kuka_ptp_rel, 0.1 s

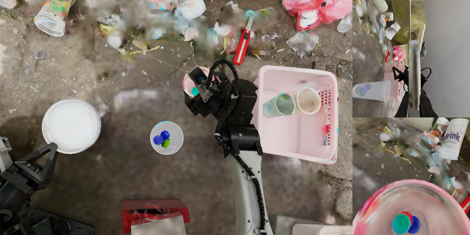R joints 17 121 103 -25 -21 -40, 535 -5 167, 55 54 -63, 82 -50 29, 86. L joints 49 28 20 8 64 -90, 236 270 262, 96 -27 0, 1 1 100, 14. Camera 279 99 856, 20 -11 -98, 32 -93 17

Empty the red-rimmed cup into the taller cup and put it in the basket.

R: PTP_REL {A1 2.39, A2 -2.80, A3 -2.38, A4 0.99, A5 5.78, A6 0.43}
R: GRIP(84.1)
L: GRIP(12.3)
